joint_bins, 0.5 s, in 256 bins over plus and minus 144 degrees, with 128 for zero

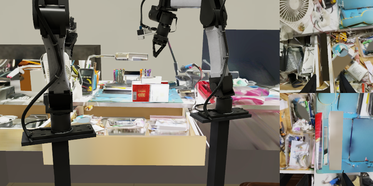R joints 19 102 106 -81 -11 -49, 336 -157 231, 13 27 -96, 94 -35 3, 40. L joints -7 68 70 -59 8 21, 294 254 244, 53 -19 -83, -47 -88 -10, 29. Camera -878 355 354, 92 -33 -23, -34 -94 0

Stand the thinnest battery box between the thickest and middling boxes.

128 128 128 128 128 128 116 128 128 128 128 128 128 78
